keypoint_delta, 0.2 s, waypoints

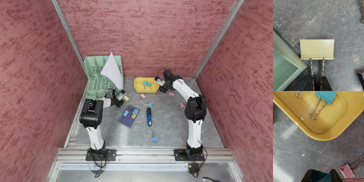R 234 772 616, -14 91 38, 69 -18 70, 29. L -122 871 548, 44 76 47, 75 -2 -66, 15. Camera 886, 1 79 61, 100 -1 0

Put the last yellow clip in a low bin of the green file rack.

R470488529485478537475490507 L498500501490502508509501491
